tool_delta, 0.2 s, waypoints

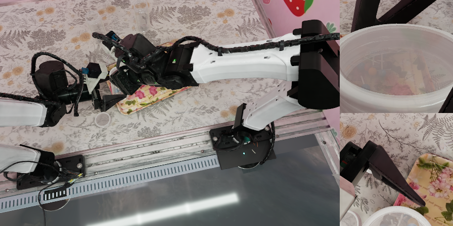R -140 544 331, -67 65 37, 58 14 80, 56. L -158 608 329, 89 28 35, 36 0 -93, 79. Camera 710, 1 93 36, 100 -1 0

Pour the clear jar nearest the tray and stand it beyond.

R500500500500500500484 L500500500500500500499
